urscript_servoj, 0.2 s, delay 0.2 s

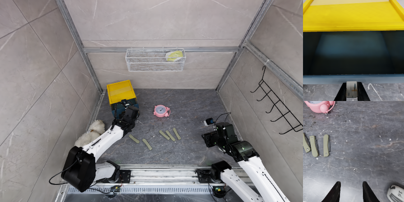R joints 17 34 39 -54 1 1, 189 -253 168, 62 17 -77, 26 -97 0, 33. L joints -25 72 45 -15 -37 -27, 354 246 179, 79 29 -54, 33 -94 -2, 14. Camera -135 70 875, 65 1 -76, 0 -100 -1
servoj([0.2886, 0.5999, 0.6773, -0.9492, 0.0164, 0.0111]) # right
rq_move(162) # right
servoj([-0.4426, 1.2497, 0.7829, -0.2667, -0.6454, -0.4760]) # left
rq_move(216) # left

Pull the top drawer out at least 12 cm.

rq_move(164) # right
servoj([-0.7006, 1.0626, 0.7024, -0.5537, -0.8532, -0.7437]) # left
rq_move(255) # left
